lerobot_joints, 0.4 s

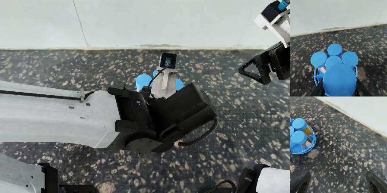R joints -27 72 64 -60 -36 -55, 285 -264 197, 54 39 -75, 58 -82 -1, 94. L joints -73 81 47 -20 -53 -44, 226 -37 151, 87 -11 -48, -15 -99 -4, 47. Camera -78 -1 547, 59 2 -81, 2 -100 -1
{"right_j1.pos": -27.5, "right_j2.pos": 71.7, "right_j3.pos": 64.1, "right_j4.pos": -60.4, "right_j5.pos": -35.9, "right_j6.pos": -55.3, "right_grip.pos": 100, "left_j1.pos": -72.6, "left_j2.pos": 81.0, "left_j3.pos": 47.5, "left_j4.pos": -19.7, "left_j5.pos": -52.8, "left_j6.pos": -44.0, "left_grip.pos": 50}

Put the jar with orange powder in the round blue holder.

{"right_j1.pos": -27.5, "right_j2.pos": 71.7, "right_j3.pos": 64.1, "right_j4.pos": -60.4, "right_j5.pos": -35.9, "right_j6.pos": -55.3, "right_grip.pos": 100, "left_j1.pos": -72.5, "left_j2.pos": 82.6, "left_j3.pos": 43.2, "left_j4.pos": -4.0, "left_j5.pos": -54.7, "left_j6.pos": -36.9, "left_grip.pos": 3}
